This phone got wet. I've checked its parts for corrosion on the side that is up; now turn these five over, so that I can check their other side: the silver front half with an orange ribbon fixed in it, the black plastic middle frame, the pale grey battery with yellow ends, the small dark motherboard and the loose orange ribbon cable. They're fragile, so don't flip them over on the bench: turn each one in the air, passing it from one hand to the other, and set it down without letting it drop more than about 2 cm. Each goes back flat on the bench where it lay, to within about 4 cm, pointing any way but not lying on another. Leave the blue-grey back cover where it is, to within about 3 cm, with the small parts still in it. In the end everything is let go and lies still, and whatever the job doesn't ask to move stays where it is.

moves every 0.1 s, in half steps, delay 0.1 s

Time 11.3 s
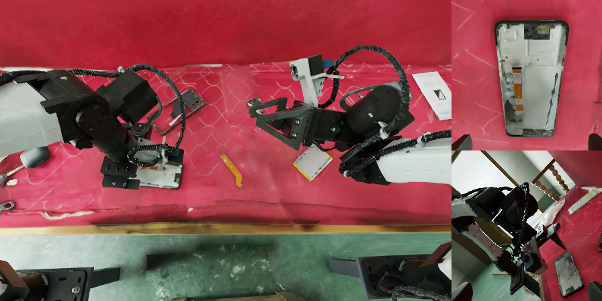C566 R512586304401490510500571570094 L452623294500600503491503400094

R500488502 L503490494
R500488502 L503492494
R500488502 L501492494
R500488502 L503490494
R500488502 L503492494
R500488502 L503492494
R500492502 L501492494
L501492494
L503492494
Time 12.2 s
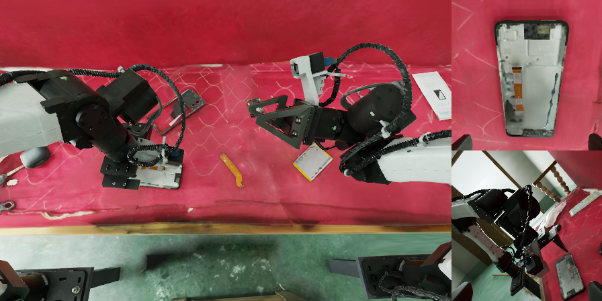C566 R512585305401489510499571571094 L452623294500600503491503400094

L503492494
L509518497
L514544499
L521568496494500501500
L521586487487500502500
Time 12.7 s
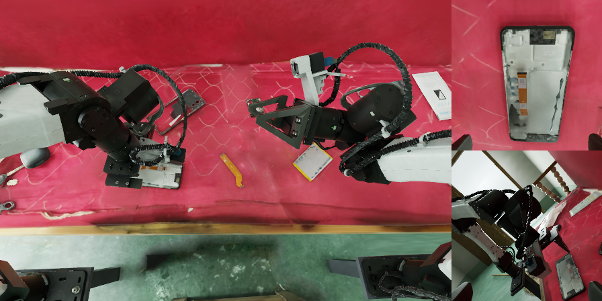C566 R512585305401489510499571571094 L453626295502600505490505401094

L515576486489500502500
L510558488492500501500
L508544487492500501500
L506542487492498501500
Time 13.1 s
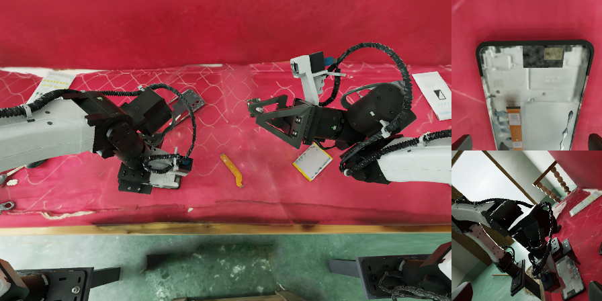C566 R512584305401489510499571571094 L454636294500600502489502401094

L501542482489498502500
L498540477489498502500
L495538473487498504500
L493536472487498504500
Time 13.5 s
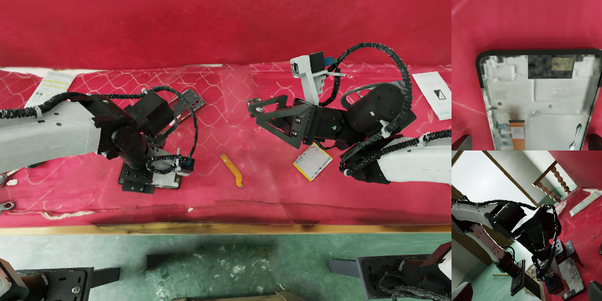C566 R512584305401489510499571571094 L455638295500600502489502401094

L494520479489500504500
L495506485493500503500
L495506485493500503500
L495506485493500503500
L496506487493500503500
L496506487493500503500
L496506487493500503500
L496506487493500503500
L496506487493500503500
L496506487493500503500
L496506487493500503500
L496506487493500503500
L496506487493500503500
L496506487493500503500
L496506487493500503500
L496506489493500503468
L498508489496500501468
L498506498498500500483
L496506497498498500493
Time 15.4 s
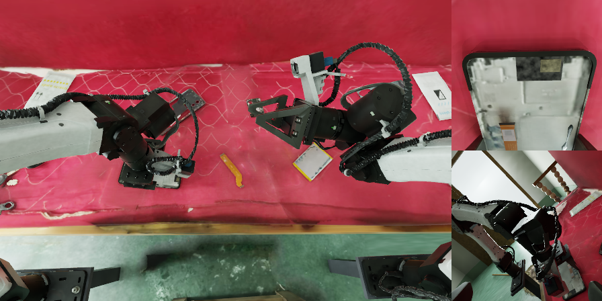C566 R512584305401489510499571571094 L455638294499600500489500401069

L496508497498498500493
L496508497498498500493
L497470506504500499490
L498434514511500498490
L500404510509498496504
L504378513510496492500
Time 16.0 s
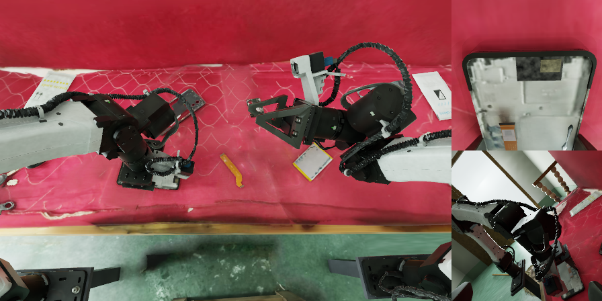C566 R512584305401489510499571571094 L454637293497600498489498401069

L538350535515482470490
L564334550519468449490
L594360574522454425504
L612390589522444409500
